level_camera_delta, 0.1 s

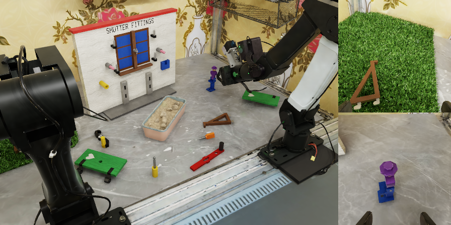R 208 455 917, -33 49 81, 92 -3 39, 51. L -372 432 591, -58 33 74, 73 -20 66, 92. Camera 545, 0 56 83, 100 0 0

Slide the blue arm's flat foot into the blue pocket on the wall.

R496494505477483488498
